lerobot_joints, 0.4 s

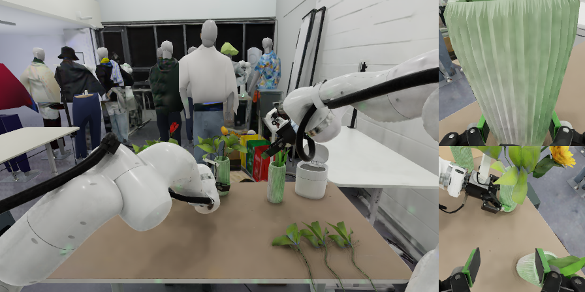R joints 43 -11 -28 -127 43 148 -78, 597 -207 262, 45 56 -70, 85 -51 13, 75. L joints -64 51 42 -87 -153 154 128, 743 -30 47, 75 -57 -35, -61 -80 0, 73. Camera -304 -32 606, 94 1 -33, 1 -100 -1
{"right_j1.pos": 42.9, "right_j2.pos": -11.0, "right_j3.pos": -27.8, "right_j4.pos": -126.8, "right_j5.pos": 43.4, "right_j6.pos": 148.3, "right_j7.pos": -78.1, "right_grip.pos": 90, "left_j1.pos": -63.9, "left_j2.pos": 51.2, "left_j3.pos": 41.5, "left_j4.pos": -87.0, "left_j5.pos": -152.9, "left_j6.pos": 153.6, "left_j7.pos": 128.0, "left_grip.pos": 87}

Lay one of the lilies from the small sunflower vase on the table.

{"right_j1.pos": 45.6, "right_j2.pos": -2.8, "right_j3.pos": -35.6, "right_j4.pos": -116.5, "right_j5.pos": 62.5, "right_j6.pos": 136.5, "right_j7.pos": -106.9, "right_grip.pos": 90, "left_j1.pos": -63.9, "left_j2.pos": 51.2, "left_j3.pos": 41.5, "left_j4.pos": -87.0, "left_j5.pos": -152.9, "left_j6.pos": 153.6, "left_j7.pos": 128.0, "left_grip.pos": 39}
